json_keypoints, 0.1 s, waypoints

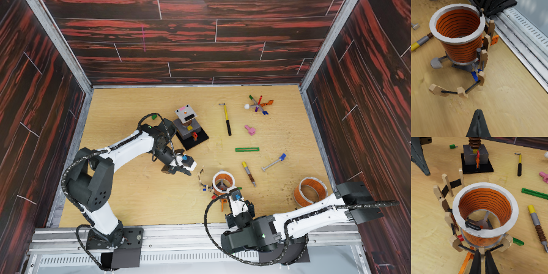R 109 -115 113, 82 31 -48, 37 -93 3, 5. L 208 35 114, -38 -66 -65, -87 50 0, 0. Camera -108 -8 936, 50 -3 -86, -3 -100 1
{"right": {"points": [10.1, -152.8, 170.2, 103.8, -103.5, 112.4, 113.2, -127.1, 113.0]}, "left": {"points": [253.8, 114.8, 191.8, 199.4, 40.4, 114.4, 216.7, 30.4, 114.4]}}

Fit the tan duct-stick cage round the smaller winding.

{"right": {"points": [8.8, -151.2, 171.3, 103.6, -103.3, 114.7, 111.0, -121.9, 114.8]}, "left": {"points": [253.7, 114.7, 192.1, 199.8, 40.2, 114.3, 217.2, 30.3, 114.3]}}
